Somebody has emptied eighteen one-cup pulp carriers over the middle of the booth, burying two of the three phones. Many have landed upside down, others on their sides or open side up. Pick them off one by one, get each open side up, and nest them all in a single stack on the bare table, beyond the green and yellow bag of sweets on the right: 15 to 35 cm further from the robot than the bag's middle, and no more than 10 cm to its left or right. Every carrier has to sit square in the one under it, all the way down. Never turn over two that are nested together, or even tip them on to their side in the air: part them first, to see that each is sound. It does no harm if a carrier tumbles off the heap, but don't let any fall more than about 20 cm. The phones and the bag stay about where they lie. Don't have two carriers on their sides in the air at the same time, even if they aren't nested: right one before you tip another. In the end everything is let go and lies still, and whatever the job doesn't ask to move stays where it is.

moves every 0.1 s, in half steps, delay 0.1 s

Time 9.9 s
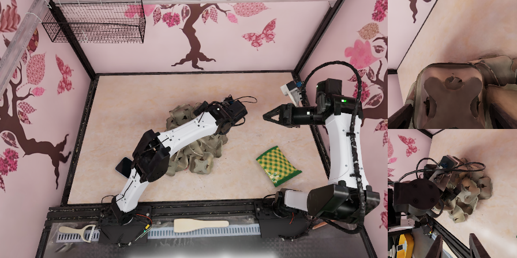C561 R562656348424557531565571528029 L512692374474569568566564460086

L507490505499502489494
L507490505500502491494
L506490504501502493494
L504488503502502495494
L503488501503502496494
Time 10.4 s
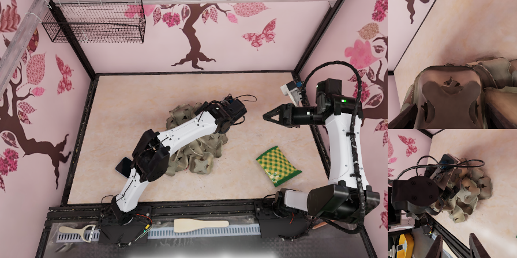C561 R562656348424557531565571528029 L513693375476570567567562459076

L500488500501500497494
L497488499502500499494
L496488497502500499494
L496490497502500499494
L496492497500500500494
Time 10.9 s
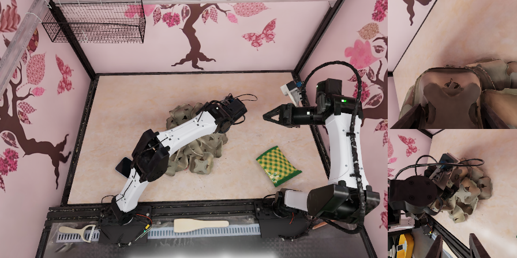C561 R562656348424557531565571528029 L513692375477570568568561459066

L497498499500500500494
L499502498498500501495
L499504498498500501495
L497504499498500501507
hold
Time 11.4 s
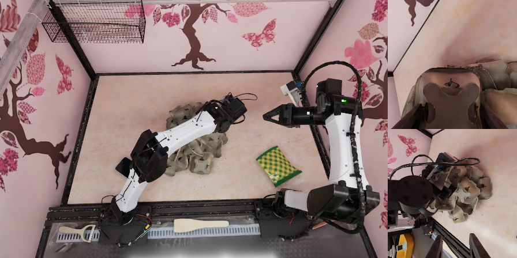C561 R562656348424557531565571528029 L513691375478570568568561459065

hold
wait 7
R496496500499504503500 L506490499
R491494500499508507500 L510480497
R481494503497518517500 L519458497501498497500
R471490506499524525500 L531442495502498495500
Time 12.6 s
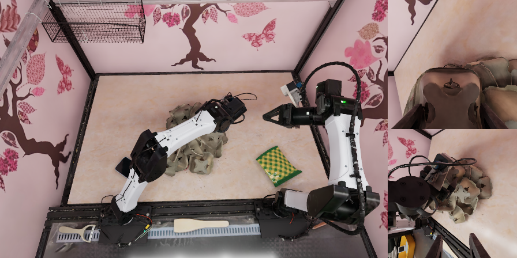C561 R562657348424557532565572524029 L513689375478570567568561459065

R464488509499526534500 L530450493496496484500
R460482518501528542500 L523476488489496479500
R458480524500524549500 L516500483483494471500
R457476526500520554500 L517502485480494461500
R460470527501514555500 L517486489483492450500
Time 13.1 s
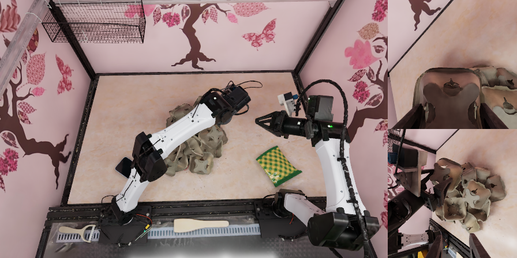C561 R556662347422546543554584509029 L516677374486574566576550459065

R461466524503508555500 L515468490487490444500
R462464522504502552500 L519456488489490438500
R462462517506498551500 L528454488491490435500
R463462515507494548500 L532460488490492436500
R465462511508490546500 L534466492490492436500
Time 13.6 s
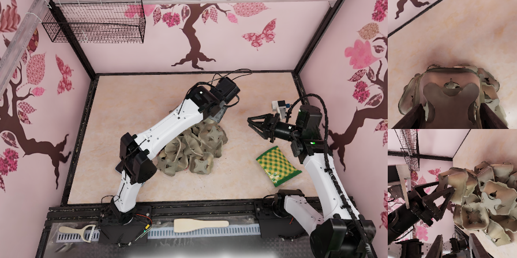C561 R549666350415525546527596498029 L515673371505582558589522461065

R468462507507488541500 L537466493490492436500
R470468507508486538500 L539464493491492435500
R475482504508488529500 L541460493493492434500
R482492500512490523500 L542456494492492432500
R488482499516492514500 L542454494492492432500
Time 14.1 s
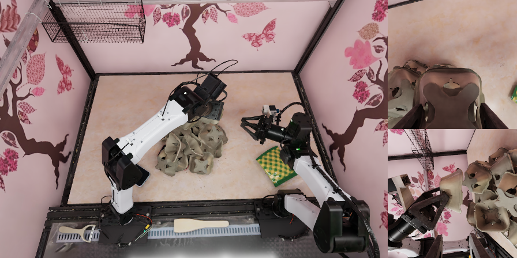C561 R544670352410509542505599491029 L516670367528581551594489467065

R492472497518494509500 L542452499494492431500
R494464496519496506500 L543454496494494431500
R494468496517496503500 L544454498494494431500
R495476496514496502500 L544452498496494430500
R495480496512496501500 L545450500498494429500
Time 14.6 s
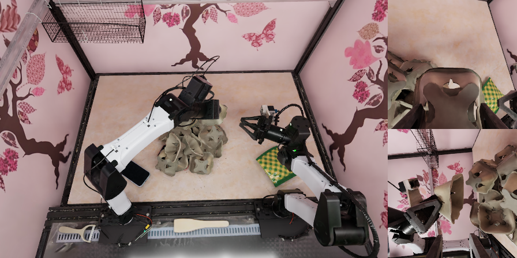C561 R544669352409503541501600494029 L517668364549573548587456477065

R496482497510498502500 L543448501498494429500
R497488499507498501500 L541444501497494428500
R498492501 L542442503498494427500
L539442502498494427500
L538440501499494428500
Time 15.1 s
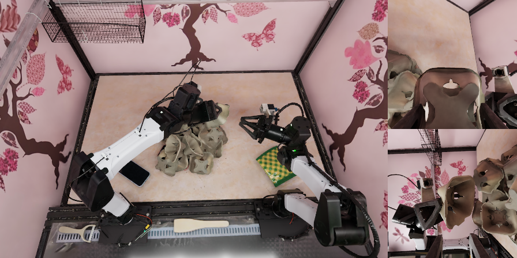C561 R543667352408501539500600499029 L519668361567557547569429488065

L537436501501494428500
L535436502503494427500
L530434502502494425500
L529436503502494425500
L528434502502494425500
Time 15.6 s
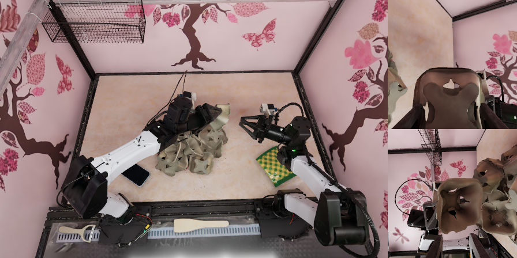C561 R543667352408501539500600499029 L521670360578537550543410500064

L525438501505496426500
L524444499506496428500
L521446501509498444500
L521458503509500457500
L520468503510502468500
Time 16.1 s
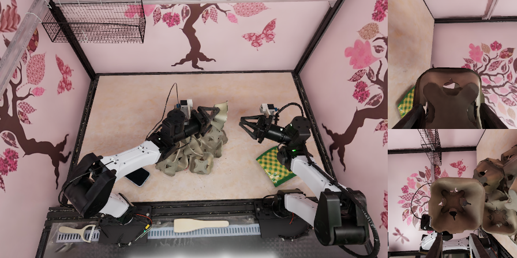C561 R543667352408501539500600498029 L522669359583514554512401507064

L517480503510502475500
L516492501508502480500
L516496501509502482500
L516496501509502482500
L515494499508502485500
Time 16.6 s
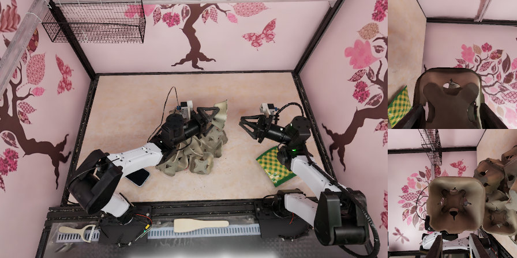C561 R543667352408501539500600499029 L523669360583506555503400506064

L515490499509502487500
L515482499510502488500
L515482499508502489500
L513486500507502492500
L513488500507502492500
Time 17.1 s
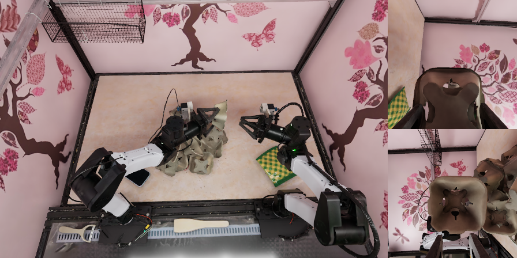C561 R543667352408501539500600498029 L523670360583504555501400506064

L511488499507502492500
L507484501507502492500
L503482501506502495500
L502484499504500495500
L502492499
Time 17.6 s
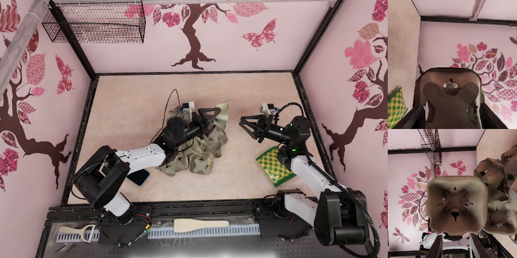C561 R543667352408501539500600498029 L524669360584500555498400504064

L502494499
hold
hold
hold
R485492505501500502500
R468486512500498504500
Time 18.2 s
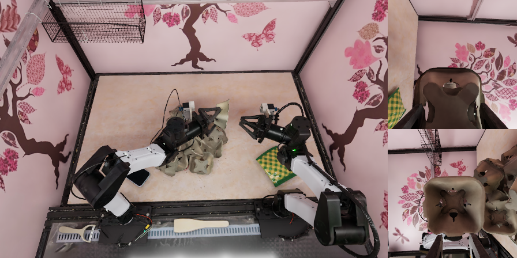C561 R543667352408501539500600498029 L525668360584499554497400503064

R444488522501496506500
R433490532504500507500
R446490530504504507500
R457484531505508506500
R463480533507510505500
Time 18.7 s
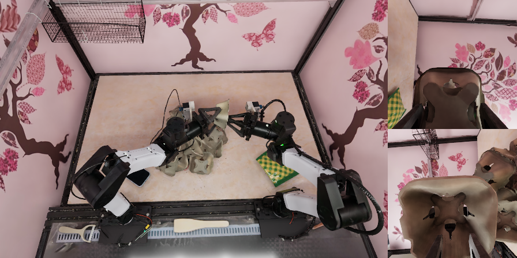C561 R530669354406501533499600495029 L525668360584499555497400503064

R469484527507508505500
R479492520506508504500
R494494514506508504515
R501488511506506504515
R502486508506504504508
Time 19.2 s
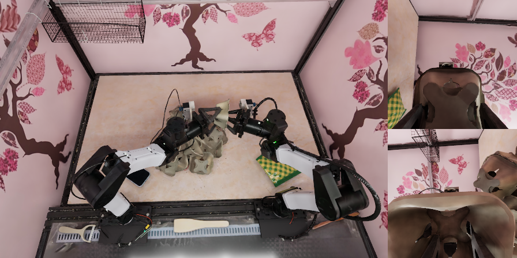C561 R525669358406500535499600496039 L525669360584499555497400503064

R503490505505504504500
R503490505505504504500
R502490504505502504500
R503492501
R503496501
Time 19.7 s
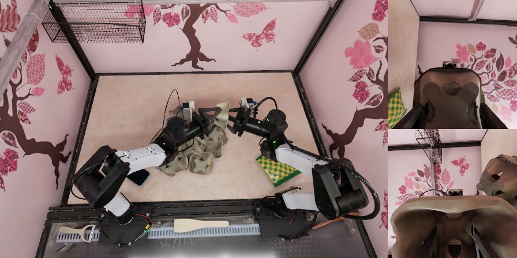C561 R525668358407498536498600499043 L525669360584500555498400503064

R503500501500502500523
R502502499500500500523
R502502499499500498514
R502504499499500498514
R502504499499500498514
R502504499499500498514 L498502501500500500529
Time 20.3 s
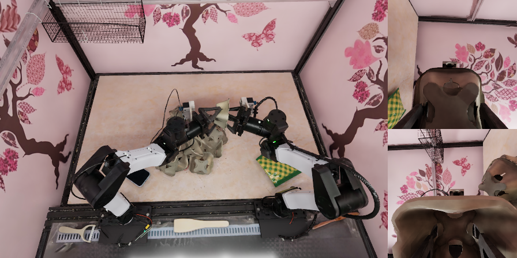C561 R525667358407497536497600499051 L525668360584499555497400503064

R499502498499500498514 L498502501500500500529
R507504496499500498514 L482502496501500502517
R516502496499500498514 L467502492
R525498496499498489514 L448500482502504508500
R531498495500498482514 L431500479505504513500
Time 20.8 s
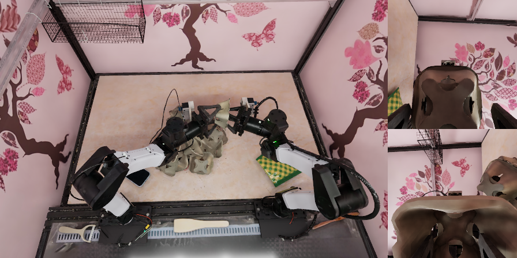C561 R526667359407499537498600498051 L523668359584499555497400503092

R528498493500494473514 L444502483507510528500
R521496494500492469514 L466510486509514540500
R523508493496490462514 L486522489509518549500
R528520493493490459514 L495522494510520555500
R534534492491490455514 L493522495511520557500
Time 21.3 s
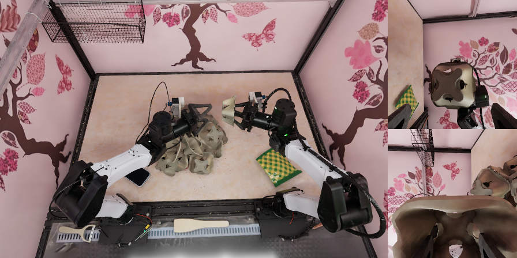C561 R532665361409513539514599501051 L515663358586507551511401495092

R538540487490490454514 L489524492512520559500
R547548487488488450514 L484530490512520559500
R554558488486488446514 L481534489512518559500
R565570491484490443514 L479536490512518559500
R571576489485490440514 L478538491510518560500
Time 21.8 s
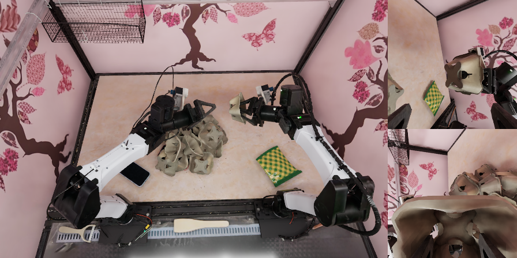C561 R541667364416539537542591501051 L514662358585529544540410483092

R577576488485490440514 L476542497510518560500
R580574489488490441514 L474550502509518561500
R582572489488490441514 L472560503508516563500
R582572489489490443514 L470564502506514564500
R562554489490492458514 L472556498503510550500
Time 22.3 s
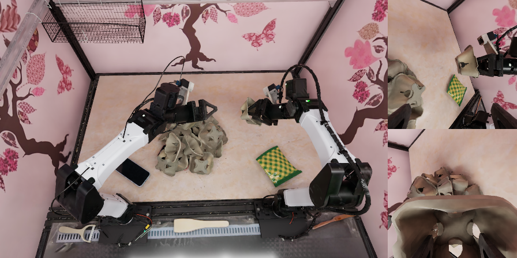C561 R556678366435568533572570499051 L512661358578548540561428468092

R563552491488492459514 L474554498504512547500
R567550495490494458514 L474552498505512549500
R555540499491494464514 L479544499503510541500
R562546498490496463514 L479542499505512545500
R567548499490496458514 L476544497505512549500
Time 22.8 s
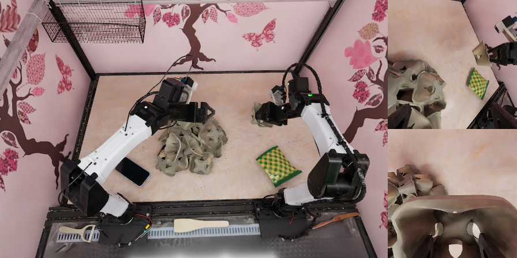C561 R568687367454584530588548501051 L509664359567563540574447460092

R557540498492496466514 L479540499503512541500
R564542501492496462514 L477544498503512546500
R571544502492496457514 L472546498505512549500
R556538500492498466514 L477540498503510541500
R557536502491498464514 L474540498504510543500
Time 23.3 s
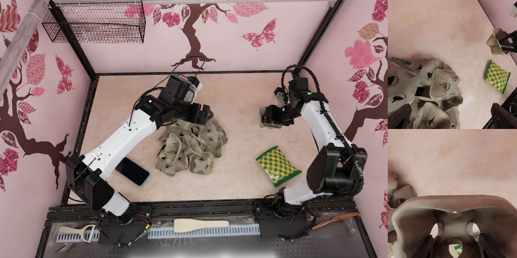C561 R579694368475593527597526502051 L507666360555573541581466451092

R555534506493498465514 L472542498503510546500
R551534503493498468514 L475538499502510544500
R544530502493500472514 L473540500504512547500
R538528499492500475514 L469542500505512554500
R527524495492500484514 L466542499508514559500
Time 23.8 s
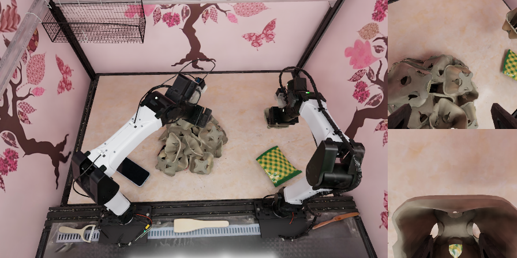C561 R588698370494596526600506504051 L506668361542580542582486444092

R516522492493500490514 L464542500509514561500
R508518489492502497514 L460544500509514563500
R503518487491502500514 L457542504510514564500
R502518486491502500514 L458536506510514564500
R502518486491502500514 L458532506510514564500
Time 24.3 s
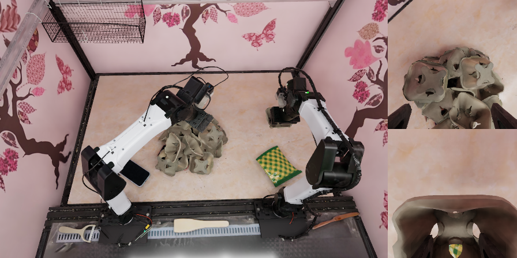C561 R591699371499596527600500504051 L503671361523585548576515436092

R500518487491502500514 L457528504510512564500
R500516487492502502514 L457528504510512564500
R499512489494502501514 L461528502506508555500
R500504491496500500514 L463528503504506547500
R500502496498500501514 L465524502500502536500
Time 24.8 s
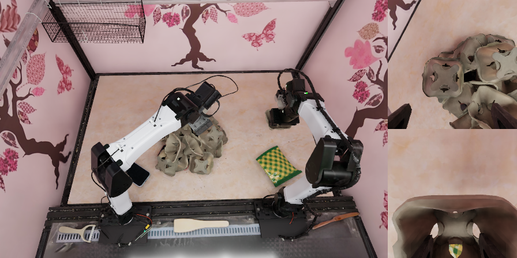C561 R591701370499597524600500504051 L501672362504584554562541433092

R499500498498500501514 L470520499498500528500
R499500498498500501514 L474520498497498521500
R500500500500500500514 L479522497496498518500
R500498500500500500514 L480522497495498516500
R501496502502500499514 L480522497495498516500
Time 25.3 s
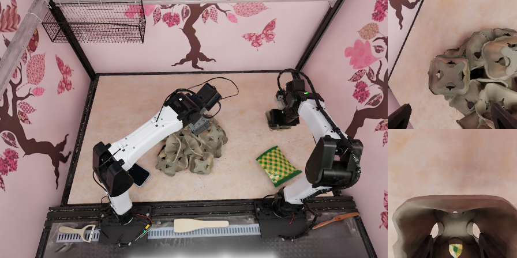C561 R591702369499597523600500504051 L499672363498583556558547433092

R501498502500500500514 L482522496494498514500
R501498502500500500513 L487518497495500512500
R499496503500500500514 L492510497496500506500
R499496503502500499513 L496504497
R500496504503500501513
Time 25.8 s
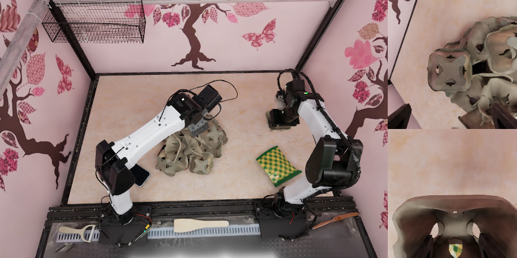C561 R591702369499597522600500504051 L497675362493584554555549432092

R500496504503500501513
R500496504503500501512
R500496504
R500496504
R500496504
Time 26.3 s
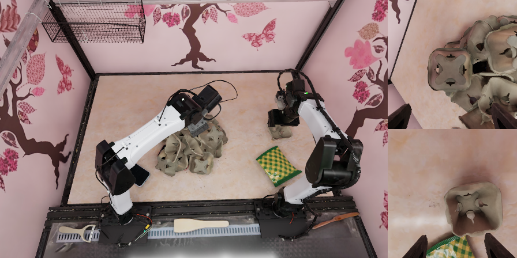C561 R591702369499597522600500504065 L497675362492584554555549432092

R500496504
R500496504
R500496504
R499498503
hold
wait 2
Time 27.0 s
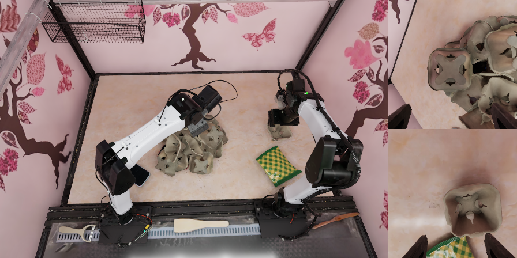C561 R591702369499597523600500504065 L497675362492584554555549432092

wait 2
L499508507
L499516516
L498538532
L500550545500500500500
L501548542
L507546539
